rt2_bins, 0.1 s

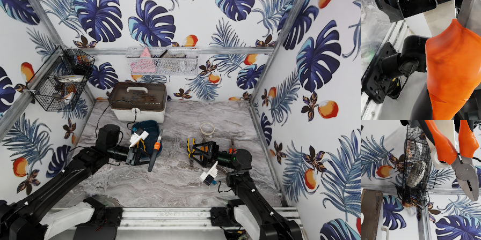R 201 -121 261, 23 97 9, -11 -6 99, 92. L 162 48 266, -13 -96 -23, -45 -15 88, 14. Camera -119 -64 882, 62 0 -79, 0 -100 0

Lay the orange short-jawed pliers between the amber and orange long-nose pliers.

0 128 130 128 128 124 131 1 128 128 128 128 128 128 255
